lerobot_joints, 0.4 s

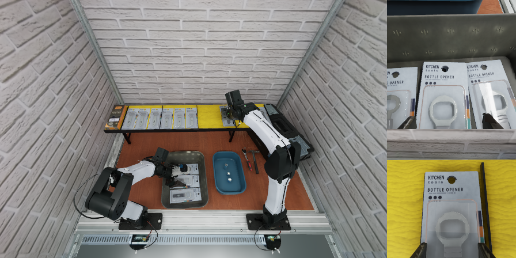R joints 22 114 113 -49 13 15, 505 -139 238, 66 2 -75, 4 -100 0, 50. L joints -19 84 33 -22 47 63, 195 107 58, -5 -76 -65, -100 3 3, 59. Camera -124 61 886, 63 -1 -78, 0 -100 1
{"right_j1.pos": 22.4, "right_j2.pos": 114.4, "right_j3.pos": 113.5, "right_j4.pos": -49.2, "right_j5.pos": 13.4, "right_j6.pos": 14.9, "right_grip.pos": 57, "left_j1.pos": -18.8, "left_j2.pos": 83.6, "left_j3.pos": 32.5, "left_j4.pos": -21.7, "left_j5.pos": 47.1, "left_j6.pos": 63.2, "left_grip.pos": 68}

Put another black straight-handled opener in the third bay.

{"right_j1.pos": 22.2, "right_j2.pos": 114.3, "right_j3.pos": 110.1, "right_j4.pos": -46.4, "right_j5.pos": 13.5, "right_j6.pos": 15.4, "right_grip.pos": 53, "left_j1.pos": -19.0, "left_j2.pos": 85.5, "left_j3.pos": 31.3, "left_j4.pos": -17.1, "left_j5.pos": 46.6, "left_j6.pos": 62.6, "left_grip.pos": 68}
